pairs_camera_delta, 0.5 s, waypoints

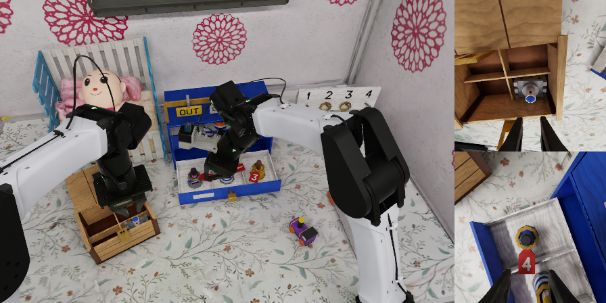R -41 41 851, -47 51 72, 18 -75 64, 43. L -202 121 747, 0 67 74, 91 -31 28, 21. Camera 745, 0 -66 -76

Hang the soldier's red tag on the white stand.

R: position x=+2 y=+6 z=+1 rotation rx=-1.1 ry=+1.0 rz=+0.1 grip=+1 | L: position x=+0 y=+0 z=+0 grip=+1
